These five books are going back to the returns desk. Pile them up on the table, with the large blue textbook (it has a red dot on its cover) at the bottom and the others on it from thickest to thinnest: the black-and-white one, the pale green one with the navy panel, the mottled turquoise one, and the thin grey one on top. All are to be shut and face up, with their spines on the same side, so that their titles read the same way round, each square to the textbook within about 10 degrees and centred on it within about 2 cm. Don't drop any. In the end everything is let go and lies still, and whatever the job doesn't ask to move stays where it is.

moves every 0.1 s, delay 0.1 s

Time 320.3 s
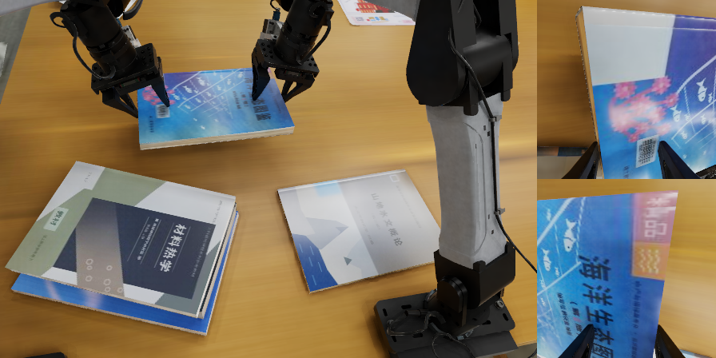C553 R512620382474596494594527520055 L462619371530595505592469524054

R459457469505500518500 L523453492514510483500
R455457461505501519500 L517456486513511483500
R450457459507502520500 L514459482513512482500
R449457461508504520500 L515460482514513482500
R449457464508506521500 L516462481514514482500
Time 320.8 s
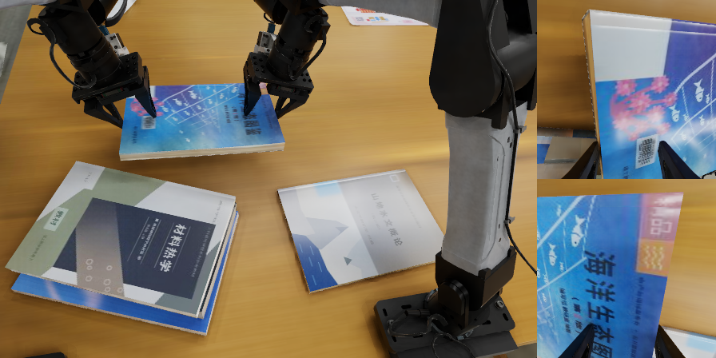C553 R507619366473596493595528515055 L456618360530595502593470520054

R450458467509507520500 L517463481514514482500
R450458469509508521500 L516464481514514482500
R449458470510508521500 L516466480513514482500
R449458471510508521500 L516467479512514482500
R448457473510509522500 L515469477511514482500
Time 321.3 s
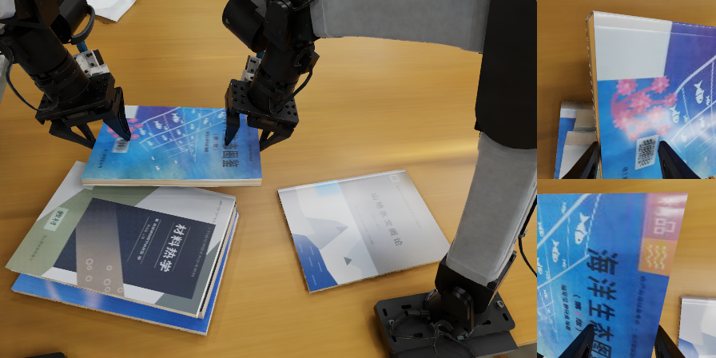C553 R500618347473596495596528506055 L449618347529596499595471510054

R453457488511507522500 L521469486511511482500
R452457489511508523500 L520471484510511482500
R451457489511509523500 L519472481509511482500
R453457494511507523500 L520473483507510482500
R451455490511508524500 L518473479506509483500
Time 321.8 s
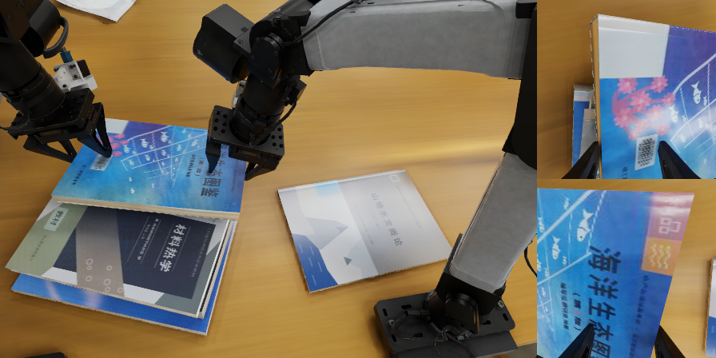C553 R495618333474596496596526498055 L444617339530595499595470501054

R450455489511510524500 L517475476506510483500
R453456494511508524500 L519476477505509483500
R451455490510509524500 L517476474504509484500
R450455490510511525500 L516477472503509484500
R452456496511510525500 L517478474503508484500
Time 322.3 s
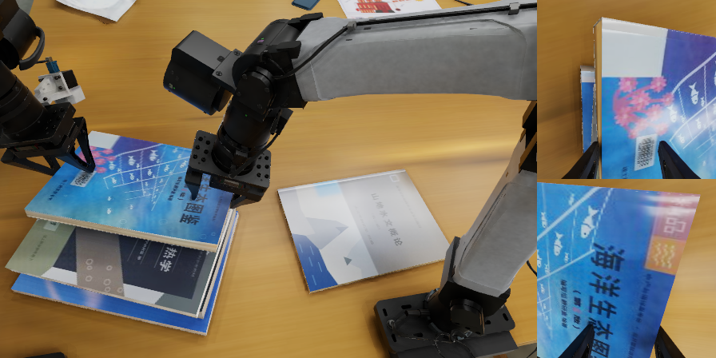C553 R490618321474597498596526491055 L440617332530595499595470494054

R450455492510510525500 L516479469502508484500
R449455494509511525500 L516480470501508485500
R451454499510510525500 L517480472501507485500
R452461503509510524500 L518484475500506485500
R454466508509509524500 L518488477500505485500
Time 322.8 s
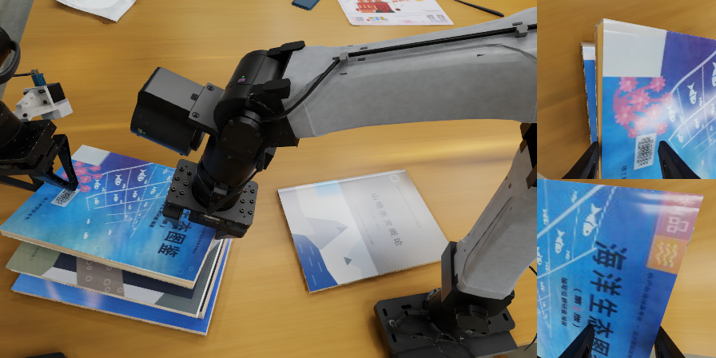C553 R486618309474597499596526486055 L437617324531595498594469487054

R454470509508508523500 L519490478499504485500
R455475512509507523500 L520492483499503486500
R457477517509506522500 L522493486499502486500
R458479521509505522500 L522494488498502486500
R457478522510505522500 L522494489498501486500
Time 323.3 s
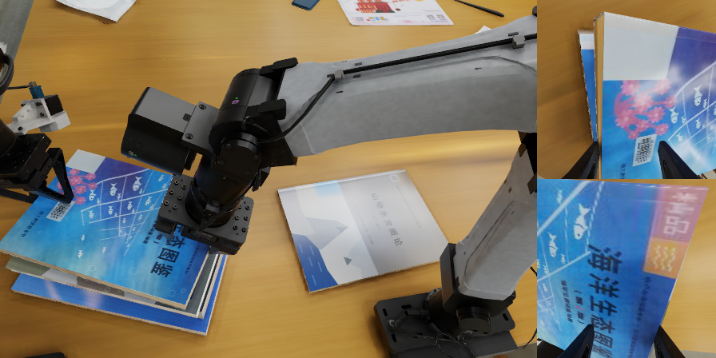C553 R485620306474596500595526482055 L436620321531595497594469485054

R457474522510504522500 L522491489498501486500
R458474521510504522500 L522492489497501487500
R459477521510504521500 L521494489497501487500
R459479521510504521500 L521496489497501487500
R459479521510503521500 L521496489497501487500
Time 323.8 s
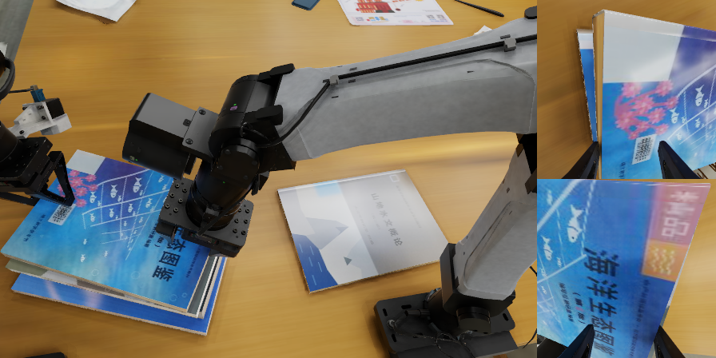C553 R485621306474596500595526481055 L436621321531595497594468484054

R459479521510503521500 L521495489497501487500
R459478521510503520500 L521494488496501487500
R459478521510503520500 L521494488496501487500
R459478521510503520500 L521494488496501487500
R460478521510503520500 L521494488496501487500
R459478521510503520500 L521494488496501487500
R459478521510503520500 L521494488496501487500
R466482520510506517500 L519496490497503488500
R472486519510508514500 L516497492498506489500
R479491518511511510500 L514498494498509490500
R485494517511512507500 L512499496499510492500
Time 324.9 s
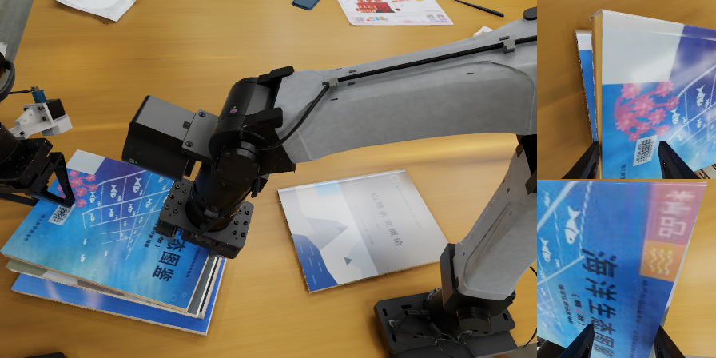C553 R485621306474596502594526479055 L436622321532595496593468481054

R495499513508510503500 L505499499499507494500
R505503509506507500500 L498497502501505497500
R508502506504504500500 L493494503501503498500
R512500505504503500500 L490494503501502499500
R512490504504502500500 L490486503500501500500
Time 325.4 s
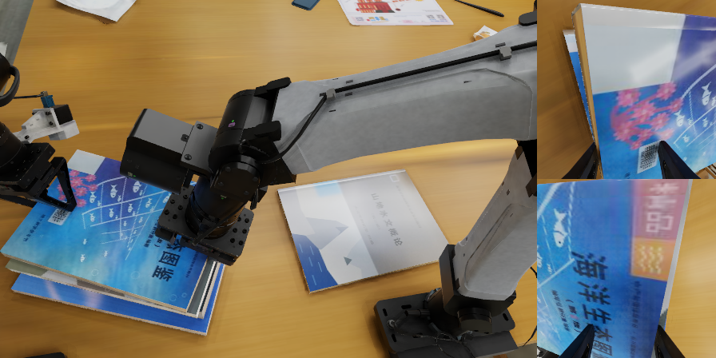C553 R485623306474596506593527475055 L436623321534594492591465477054

R512483503503502499500 L491478502
R514478511503501497478 L499465506500500501478
R517473520504501497478 L506457508499498502478
R515473523504501498487 L509460506499498502488
R519475533505499498500 L517474506497496502500
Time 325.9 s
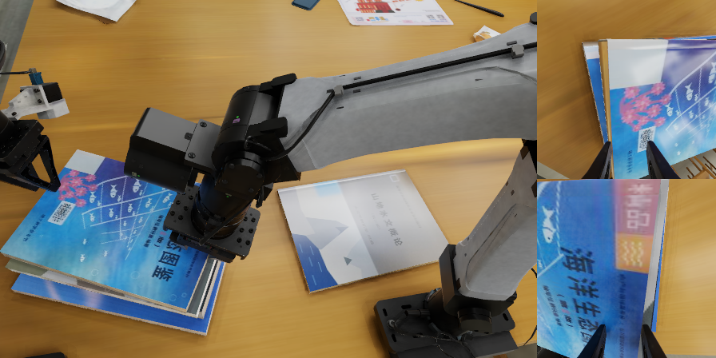C553 R488621307477597504594523475033 L435613326531595495592469476033

R522478540505497498500 L523488506495493503500
R520481536506497498500 L519493506496493503500
R523484536506495498500 L521494511498492503500
R525486537505494498500 L522492515500491503500
R522486531505494499500 L519492516502492502500
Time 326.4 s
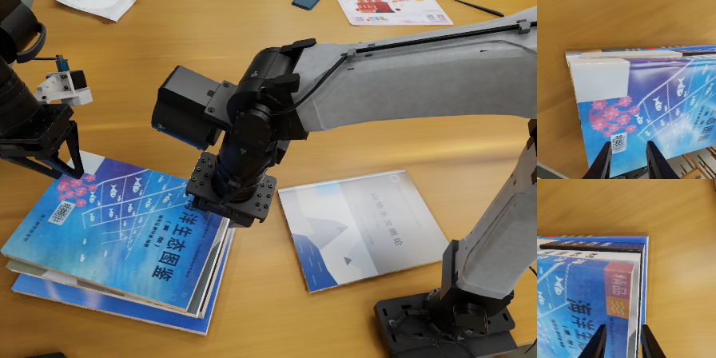C553 R495620318481598504596519478033 L444612328528596491594471482033

R527489534505495498500 L523493516502492502500
R531491533504493497500 L525493516503491502500
R529492527504494497500 L521492515503492502500
R534493528503494496500 L525492516503492502500
R537494528503493496500 L526492516503491502500
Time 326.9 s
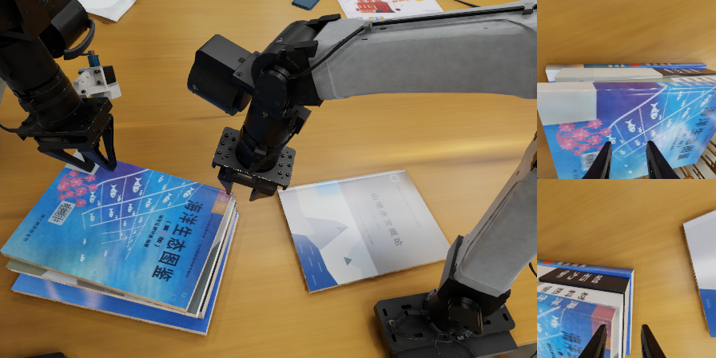C553 R503620330484599503597517481033 L454612332525597493596474488033

R532493523503493496500 L521492514503492501500
R535498523503493496500 L524492512503492500500
R537502523502493496500 L525492512504491500500
R535503520502493497500 L523492512504493500500
R537503522502494498500 L528492511504493500500
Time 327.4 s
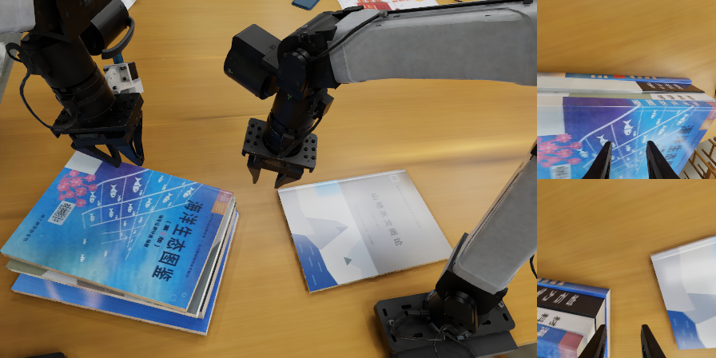C553 R514624338487599499598512487033 L464613335523597495597476494033

R537505522502492498500 L529491511504492500500
R532503519503493499500 L525491510504493499500
R536500520502492499500 L528490509504492499500
R539498520502492499500 L529490508503491499500
R533495516502493499500 L525490508503493499500
